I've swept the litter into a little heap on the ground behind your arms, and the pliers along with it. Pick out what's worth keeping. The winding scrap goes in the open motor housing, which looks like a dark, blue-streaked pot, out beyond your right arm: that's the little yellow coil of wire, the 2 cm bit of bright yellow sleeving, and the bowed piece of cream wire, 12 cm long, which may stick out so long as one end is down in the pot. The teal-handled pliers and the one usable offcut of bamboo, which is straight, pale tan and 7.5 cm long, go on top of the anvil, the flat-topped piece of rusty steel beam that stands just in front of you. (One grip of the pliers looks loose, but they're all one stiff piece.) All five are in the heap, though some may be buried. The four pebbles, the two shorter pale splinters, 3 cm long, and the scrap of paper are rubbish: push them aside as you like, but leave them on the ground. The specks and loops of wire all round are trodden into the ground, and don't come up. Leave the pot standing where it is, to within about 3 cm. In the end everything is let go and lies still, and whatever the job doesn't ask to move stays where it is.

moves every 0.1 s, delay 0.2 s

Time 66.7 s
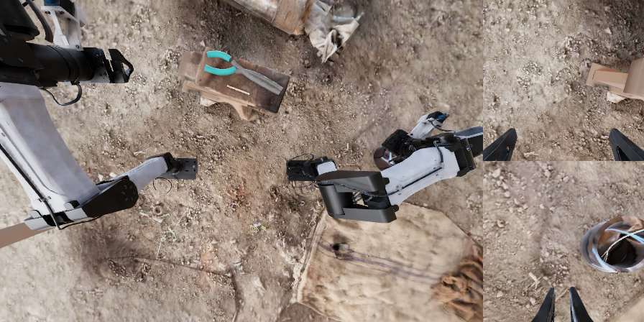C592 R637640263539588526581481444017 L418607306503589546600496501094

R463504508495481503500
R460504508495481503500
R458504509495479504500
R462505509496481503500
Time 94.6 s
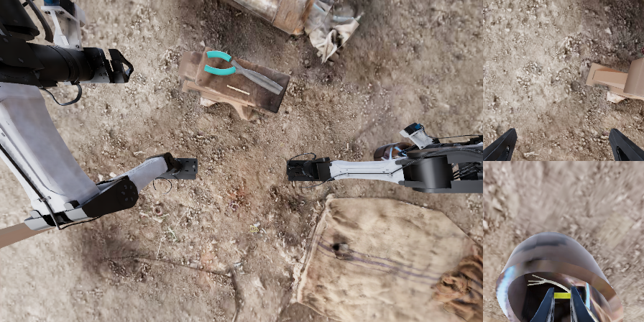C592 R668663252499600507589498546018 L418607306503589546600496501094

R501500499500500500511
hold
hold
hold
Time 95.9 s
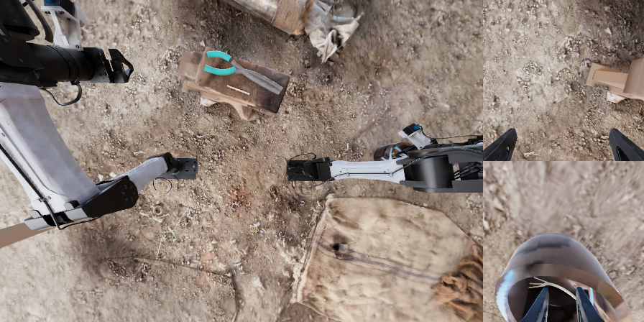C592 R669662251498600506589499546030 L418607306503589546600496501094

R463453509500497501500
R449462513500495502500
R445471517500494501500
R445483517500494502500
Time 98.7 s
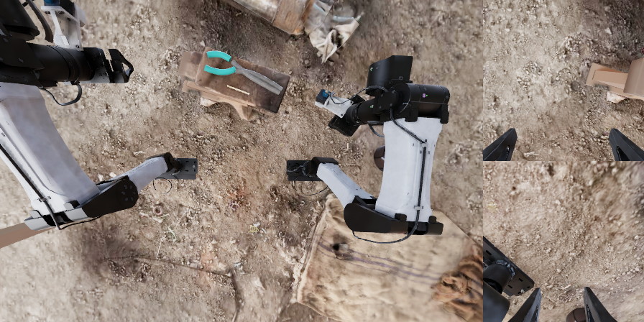C592 R577634279496599514555490583045 L418607306503589546600496501094

R456493492503501506500
R456494488502501506500
R457495485501501506500
R459495480500501506500
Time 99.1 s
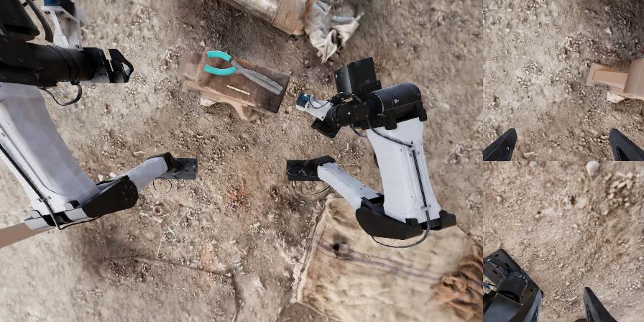C592 R562633277492599515549491587045 L418607306503589546600496501094

R461495476500502506500
R462495474499502506500
R466497470499501506500
R470498466498501506500
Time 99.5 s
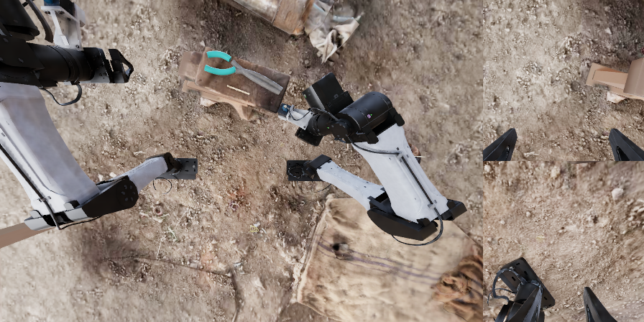C592 R549633270489599513543493590045 L418607306503589546600496501094

R473500464497501506500
R477503461497501505500
R480507459496501504500
R481508458496501503500
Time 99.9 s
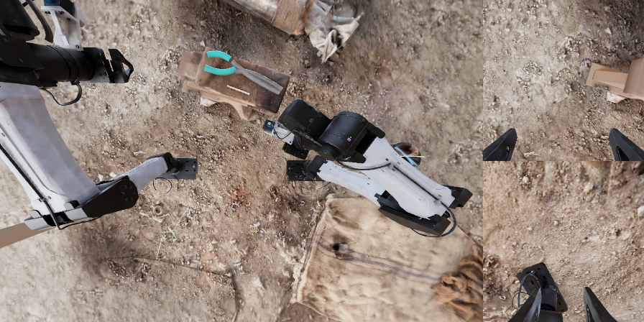C592 R541633260487599510538495592045 L418607306503589546600496501094

R482509459496501503500
R481509459496501503500
R481510459496501503500
R481511458496501503500
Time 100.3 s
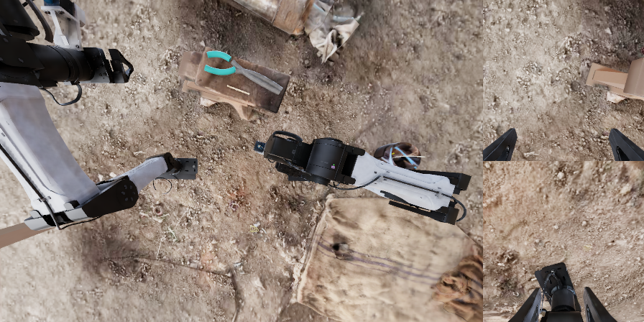C592 R535636244487599506530498595045 L418607306503589546600496501094

R482512458496501503500
R482512458496501503500
R482512458496501504500
R481512457496500504500
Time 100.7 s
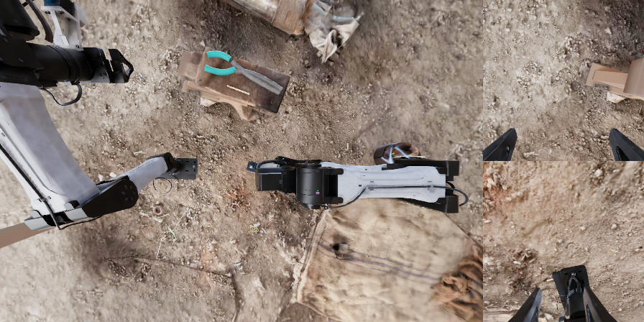C592 R530640231488599503524500597045 L418607306503589546600496501094

R482512456496500504500
R482511455496500504500
R482511455495499505500
R481510455495499505500
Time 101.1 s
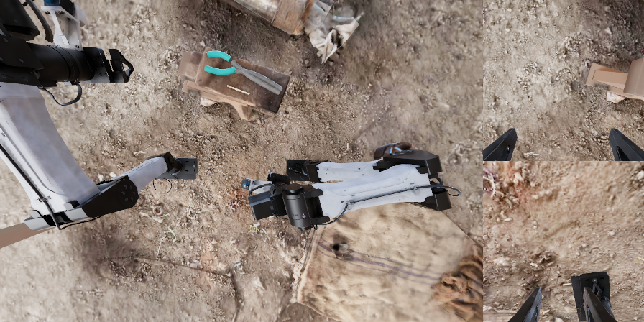C592 R527644219489599501519501598045 L418607306503589546600496501094

R480509454495499505500
R480508452495498505500
R478505451494498506500
R478504450494497506500
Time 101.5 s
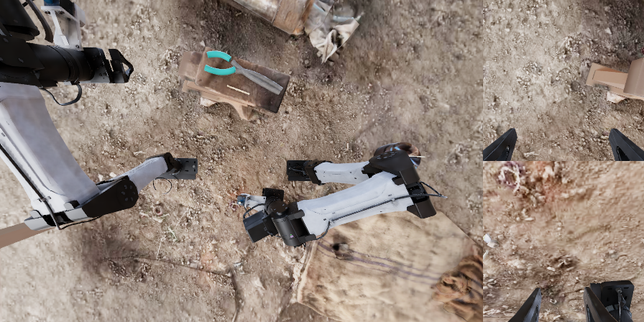C592 R523650204491600500513502599045 L418607306503589546600496501094

R479505450494497506500
R480505450494497505500
R481505450494497505500
R481505450494497505500
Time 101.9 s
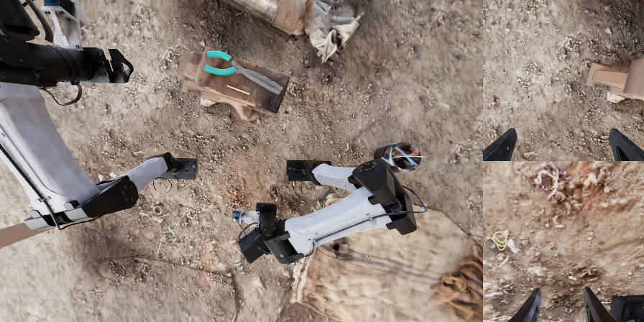C592 R519654191489599498507503600045 L418607306503589546600496501094

R482505450494497505500
R483507450494498504500
R483508451494499503500
R484508453495500503500
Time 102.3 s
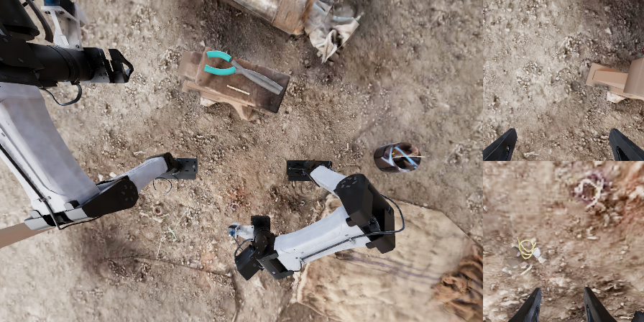C592 R514658177488599496502505600045 L418607306503589546600496501094

R488505464495501503500
R493508475495501503500
R496510484496501503500
R496513487496501502500
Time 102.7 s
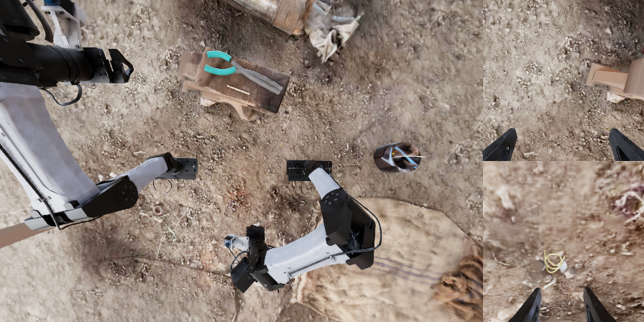C592 R511662168488599494500506600045 L418607306503589546600496501094

R499516490497501501500
R500516491
R500513491
R500510491497500502500
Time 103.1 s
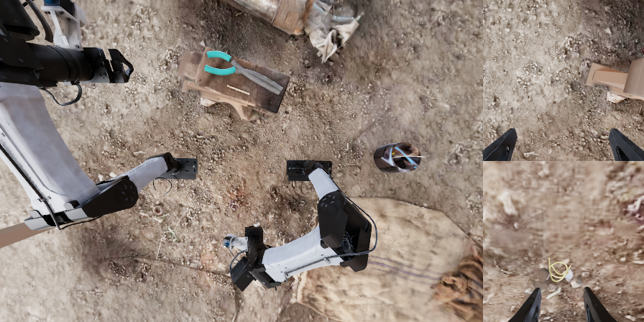C592 R510667166488599493501507600045 L418607306503589546600496501094

R500510491497500502500
R501510492
R501509492
R501507492
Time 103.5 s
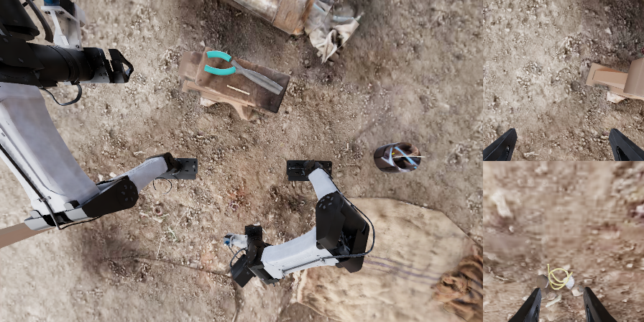C592 R510670165487599493501508600045 L418607306503589546600496501094

R501504493
R501502493
R502501494
R502501494
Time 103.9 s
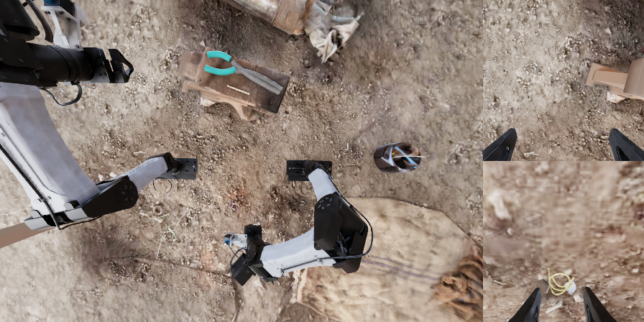C592 R510671165487599492501508600045 L418607306503589546600496501094

R502501494
R502501495
R501501497
hold
